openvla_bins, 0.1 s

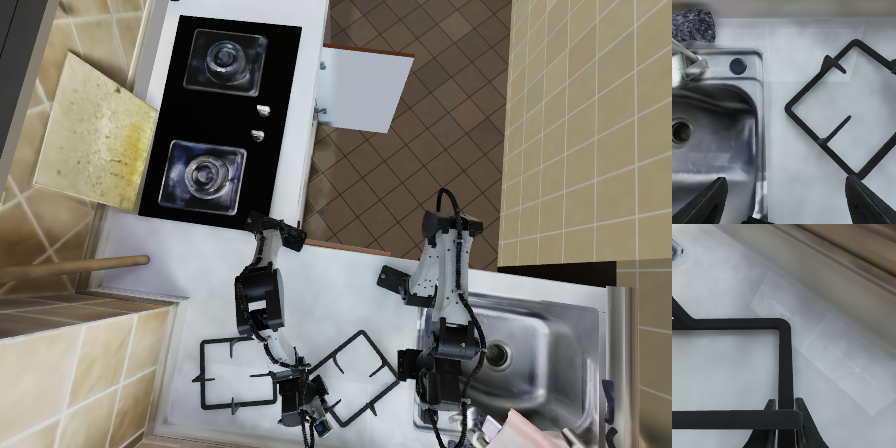R -35 530 956, 47 68 55, -79 60 -6, 14. L 204 372 808, -6 61 79, -99 -12 2, 83. Camera 1070, 0 -15 -99

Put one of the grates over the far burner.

128 128 130 129 127 128 0 128 128 128 128 128 128 228
